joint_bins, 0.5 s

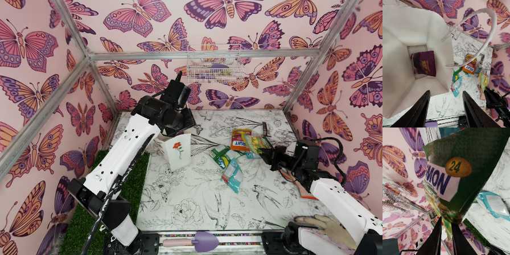R joints -5 65 33 -6 -34 93, 325 -242 163, 71 49 -50, -62 12 -77, 17. L joints -32 99 115 -72 -5 -47, 359 98 314, 51 -23 -83, 19 -91 37, 58. Camera -52 69 798, 64 0 -77, -1 -100 -1

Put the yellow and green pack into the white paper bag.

119 152 125 182 98 155 36 103 125 108 164 122 99 182
